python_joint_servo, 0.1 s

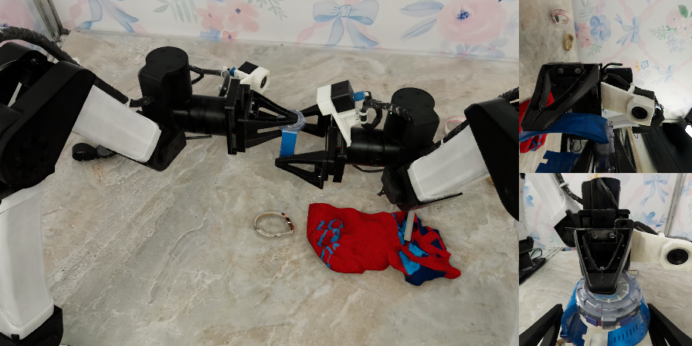R joints 23 121 52 67 -67 0, 348 8 135, 1 100 -1, 100 -1 -3, 82. L joints -20 114 53 59 70 -89, 349 8 175, -1 -100 0, 2 0 100, 14. Camera -121 -3 674, 60 7 -80, 11 -99 0
right.servo_j([0.403, 2.109, 0.914, 1.165, -1.168, -0.005])
right.gripper.move(0.082)
left.servo_j([-0.356, 1.993, 0.931, 1.024, 1.219, -1.546])
left.gripper.move(0.014)

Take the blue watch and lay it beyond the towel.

right.servo_j([0.412, 2.112, 0.914, 1.184, -1.150, 0.005])
right.gripper.move(0.069)
left.gripper.move(0.007)
